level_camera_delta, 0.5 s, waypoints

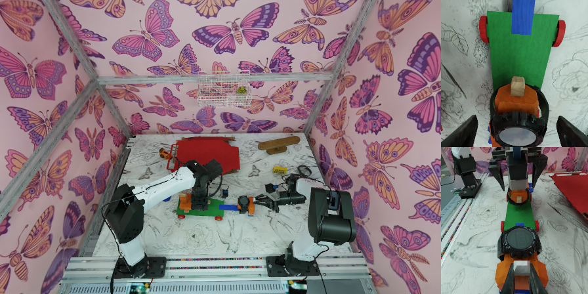R 145 782 339, -95 31 4, 5 1 100, 15. L -94 792 350, -4 100 5, -2 5 -100, 85. Camera 906, -1 77 63, 100 1 0

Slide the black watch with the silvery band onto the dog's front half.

R500500500500500500499 L502465499501500499501
